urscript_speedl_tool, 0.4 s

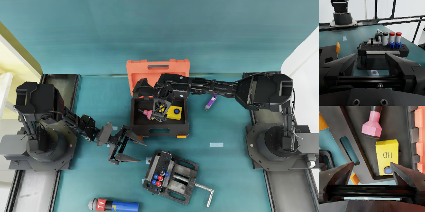R 6 786 339, 0 99 -10, 32 10 94, 76. L -86 785 167, 94 7 -33, -33 0 -94, 61. Camera 873, -2 91 42, 100 2 0

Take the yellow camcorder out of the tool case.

speedl(in_tool([0.013, 0.034, 0.014, -0.12, -0.01, -0.22]), a=5) # right
rq_move(0) # right
speedl(in_tool([0.000, 0.000, 0.000, 0.00, 0.00, 0.00]), a=5) # left
rq_move(50) # left
